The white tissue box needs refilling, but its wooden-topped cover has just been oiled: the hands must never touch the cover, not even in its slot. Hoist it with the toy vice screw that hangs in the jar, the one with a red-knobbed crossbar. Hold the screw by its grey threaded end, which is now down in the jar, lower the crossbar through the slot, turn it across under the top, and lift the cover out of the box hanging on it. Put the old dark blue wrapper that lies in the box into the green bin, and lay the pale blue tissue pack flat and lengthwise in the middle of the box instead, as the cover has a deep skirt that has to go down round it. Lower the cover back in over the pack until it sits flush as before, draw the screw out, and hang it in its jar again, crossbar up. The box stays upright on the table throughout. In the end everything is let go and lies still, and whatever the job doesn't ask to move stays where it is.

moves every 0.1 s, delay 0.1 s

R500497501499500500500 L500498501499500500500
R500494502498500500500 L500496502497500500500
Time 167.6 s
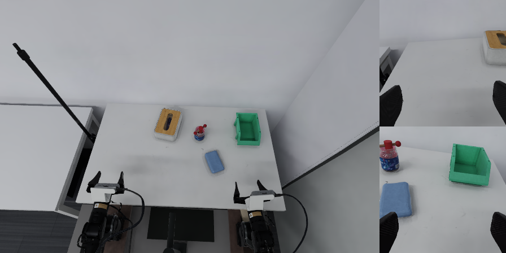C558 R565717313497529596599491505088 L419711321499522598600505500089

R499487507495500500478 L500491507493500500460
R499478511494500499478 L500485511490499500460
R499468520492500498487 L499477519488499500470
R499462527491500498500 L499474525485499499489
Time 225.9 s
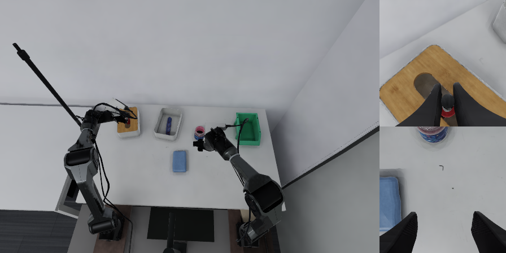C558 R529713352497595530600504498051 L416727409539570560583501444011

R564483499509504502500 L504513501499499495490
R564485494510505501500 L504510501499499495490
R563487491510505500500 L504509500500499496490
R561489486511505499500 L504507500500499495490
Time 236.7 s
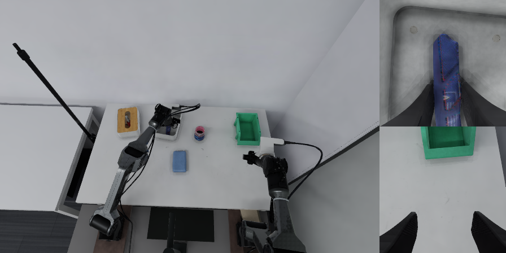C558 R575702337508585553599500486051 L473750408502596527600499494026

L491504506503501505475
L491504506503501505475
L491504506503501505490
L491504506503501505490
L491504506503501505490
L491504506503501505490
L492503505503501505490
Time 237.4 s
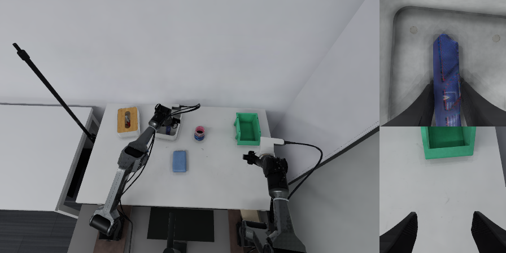C558 R575702337508585553599500486051 L473750408502596527600500493026

L493504505502500504490
L493504505502500504490
L493504505502500504490
L493504505502500504490
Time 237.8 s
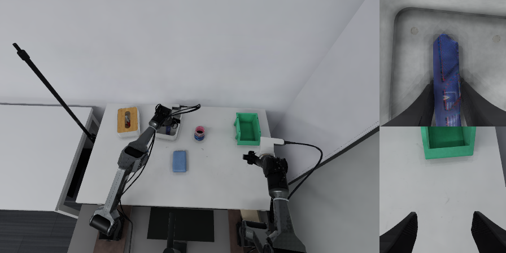C558 R575702337508585553599500486051 L473750408501596528600500493026

L493504505501500503490
L493504505501501503490
L493504504501501503490
L493504504502501503490
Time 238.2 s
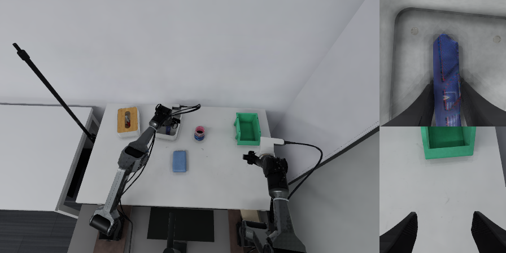C558 R575702337508585553599500486051 L473750408501596528600501494026

L493504504502500503490
L493504504501500503490
L493504504501501503490
L493504504501501503490
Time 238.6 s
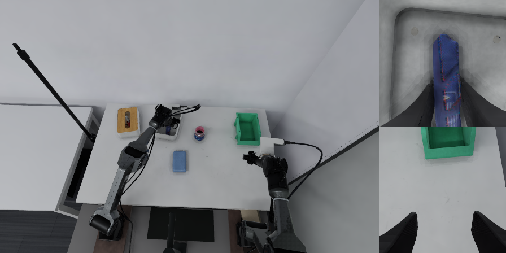C558 R575702337508585553599500486051 L473750408501596528600500493026

L493504504501501503490
L493504504501500503490
L493504504501500503490
L493504504501500503490
L493504504501501503490
L493504504501501503490
L493504504501500503490
L493504504501500503490
L493501504501501503490
L493498505501501503490
L493489505502501503490
L493480505503501503490
L494466505506500503490
L495452506509500502490
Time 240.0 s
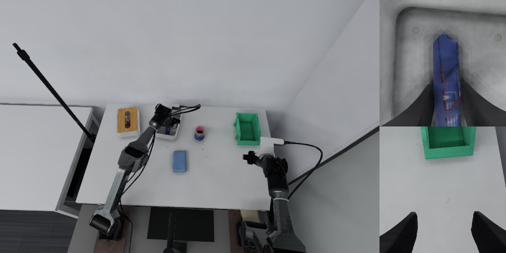C558 R575702337508585553599500486051 L472750408500596527600502493026

L497438506513500501490
L498428506516500500490
L507434500515501500490
L517442496514502500490
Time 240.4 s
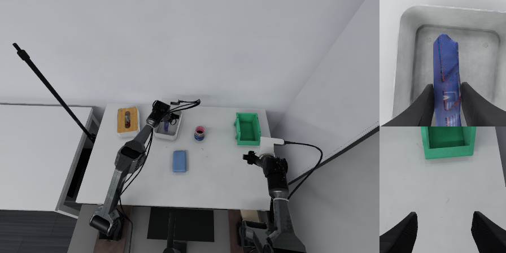C558 R575702337508585553599500486051 L471735408500594535600502493026

L533460484510505500490
L544473474506506500490
L552484464503507500490
L556490459501508500490
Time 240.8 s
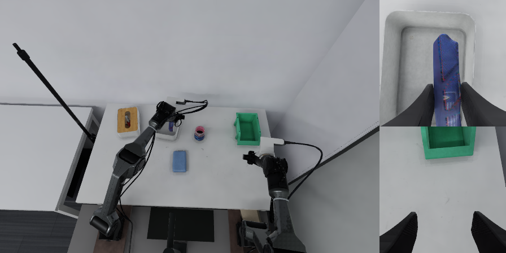C558 R575702337508585553599500486051 L484726398503593538599502488026

L555492454500508500490
L553493452499508501490
L548494448499507501490
L545495445499507502490
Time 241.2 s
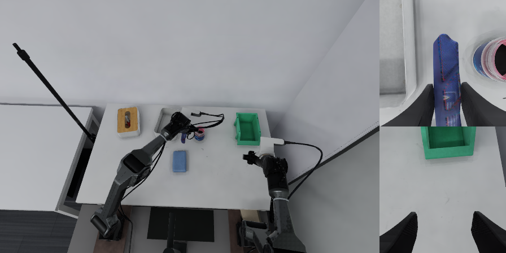C558 R575702337508585553599500486051 L500728382506594533598501479026

L539499445499507503490
L536502448499507503490
L531511459500506503490
L527519470500506503490
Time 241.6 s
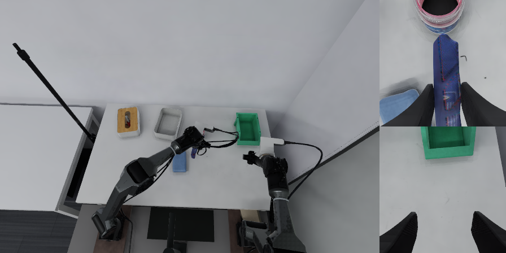C558 R575702337508585553599500486051 L513730362507596527596502471026

L523528485502505502490
L521536496503504501490
L517539501503503501490
L513537503503503502490
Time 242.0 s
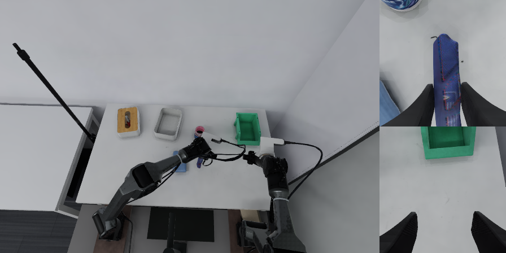C558 R575702337508585553599500486051 L521741354507596525594502466026

L508529504503503502490
L505522506503502501490
L503516506503501501490
L502512506504501501490
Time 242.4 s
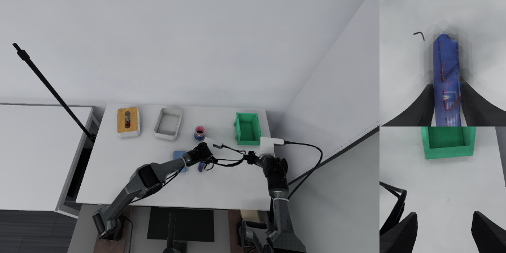C558 R575702337508585553599500486051 L523749353507597525593502464026

L501507506504501501490
L500505505503501501490
L499505503502501502490
L498505503502501502490
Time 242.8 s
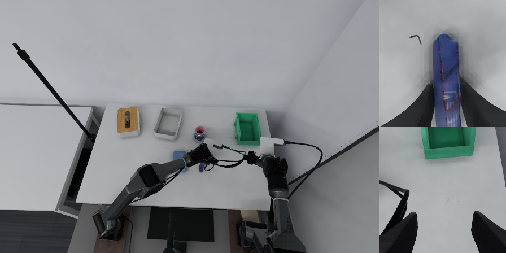C558 R575702337508585553599500486051 L523751354508596526593502464026

L498504503502501502520
L498505503502501502520
L498504503502501502516
L498504503502501502500
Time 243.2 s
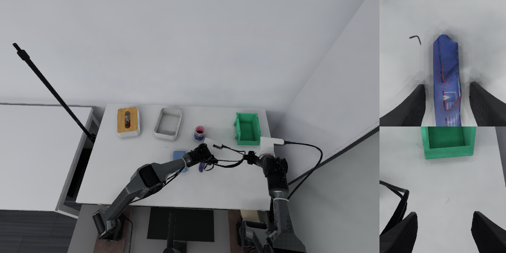C558 R575702337508585553599500486051 L523751354508596526593502464043

L498505503502501502500
L498505503502501502500
L498504503502501503500
L497504502502501503500
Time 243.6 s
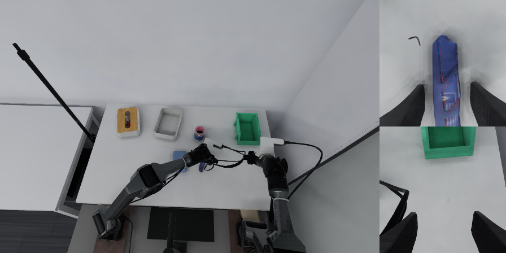C558 R575702337508585553599500486051 L524751354509596526593501464044

L497504502502501503500
L497505502502501503500
L497505502501501503500
L497504502501501503500
L497504502502501503500
L497504503502501503500
L497504502501501503500
L497505502501501503500
L497504502502501503500
L497505502502501503500
L497505502501501503500
L497504502501501503500
L497504502502501503500
L497504502502501503500
L497505502501501503500
L497504502501501503500
L497504502502502503500
L497505502502502503500
L497505502501501503500
L497505502501501503500
L497504502502502503500
L497504502502502503500
L497504503501501503500
L497505502501501503500
L498501502502502503500
L498498502502502503500
L498489502502501502500
L498481502
L494471502502500502500
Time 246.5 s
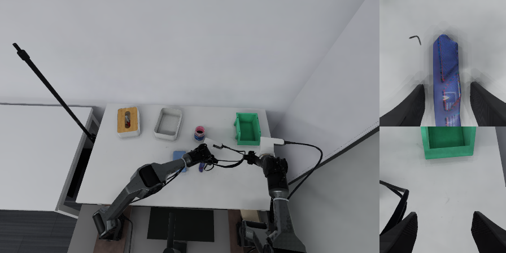C558 R575702337508585553599500486051 L523751354508596526594502465044

L492462502502499500500
L481462501502494500540
L470467500502490500540
L454479496502485501530
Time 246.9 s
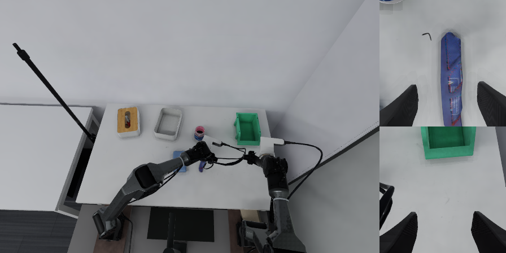C558 R575702337508585553599500486051 L520741353507596526595502467068

L443488494502482502511
L440494493502482502500
L441496493503482501500
L451499493503485501500
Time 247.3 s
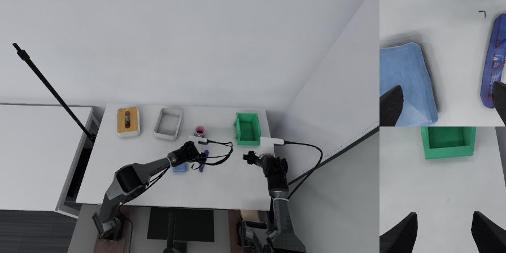C558 R575702337508585553599500486051 L503737349501597526599502486087

L460502494503488501500
L475503498502493501500
L484504501502496502500
L492504504502498502500
